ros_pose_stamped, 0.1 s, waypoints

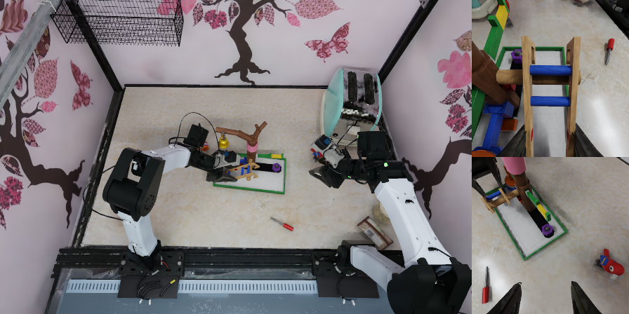R 258 -213 180, 43 52 -74, 76 -65 -1, 51. L 291 45 65, -10 -84 -53, -99 12 -1, 43. Camera -120 42 918, 49 0 -87, 0 -100 0
right_pose: {position: {x: 0.2584, y: -0.2130, z: 0.1796}, orientation: {x: -0.847, y: -0.392, z: -0.325, w: 0.154}}
right_gripper: {position: 0.0511}
left_pose: {position: {x: 0.2906, y: 0.0449, z: 0.0651}, orientation: {x: 0.581, y: -0.655, z: 0.323, w: 0.360}}
left_gripper: {position: 0.0426}

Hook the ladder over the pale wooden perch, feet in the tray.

right_pose: {position: {x: 0.2581, y: -0.2127, z: 0.1793}, orientation: {x: -0.846, y: -0.394, z: -0.324, w: 0.152}}
right_gripper: {position: 0.0516}
left_pose: {position: {x: 0.2888, y: 0.0556, z: 0.0510}, orientation: {x: 0.581, y: -0.657, z: 0.317, w: 0.362}}
left_gripper: {position: 0.0000}
